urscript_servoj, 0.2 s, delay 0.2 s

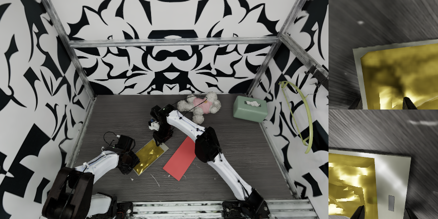R joints 42 157 150 -83 -17 0, 342 78 24, -21 21 -96, 65 -71 -29, 42. L joints -17 76 31 -31 9 -58, 213 219 19, 18 -21 -96, 64 -72 27, 40. Camera -115 60 883, 63 -1 -77, -2 -100 -1
servoj([0.7411, 2.7485, 2.6142, -1.4535, -0.2999, 0.0011]) # right
rq_move(138) # right
servoj([-0.2924, 1.3287, 0.5350, -0.5359, 0.1583, -1.0118]) # left
rq_move(142) # left

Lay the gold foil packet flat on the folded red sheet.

servoj([0.7689, 2.6430, 2.5153, -1.4590, -0.3135, 0.0205]) # right
rq_move(141) # right
servoj([-0.3650, 1.2462, 0.6018, -0.6546, 0.1423, -1.0904]) # left
rq_move(144) # left
